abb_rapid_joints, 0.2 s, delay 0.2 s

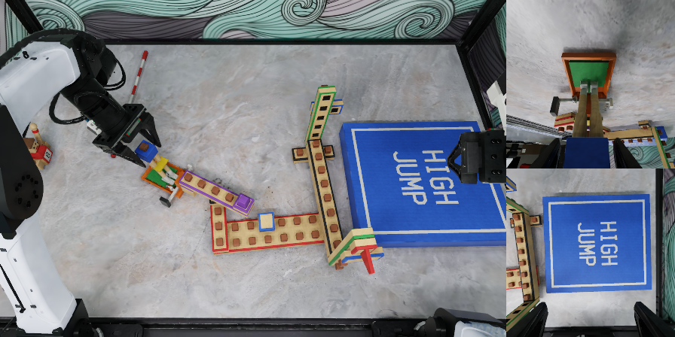R joints -6 68 77 -76 -2 -6, 244 -329 256, 42 0 -91, -1 -100 0, 82. L joints -1 121 97 -81 27 -61, 348 221 100, -23 -45 -86, 89 -46 1, 51. Camera -3 7 717, 45 0 -89, 0 -100 0
T_ROB_R: MoveAbsJ [-6.3,67.7,76.9,-75.8,-2.2,-6.1], vmax, fine, tool0;
T_ROB_R: g_MoveTo 81.8;
T_ROB_L: MoveAbsJ [-0.5,120.6,97.1,-81.0,26.6,-60.6], vmax, fine, tool0;
T_ROB_L: g_MoveTo 51.0;

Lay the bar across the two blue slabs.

T_ROB_R: g_MoveTo 82.0;
T_ROB_L: MoveAbsJ [0.5,121.1,100.8,-84.9,26.4,-59.5], vmax, fine, tool0;
T_ROB_L: g_MoveTo 52.4;
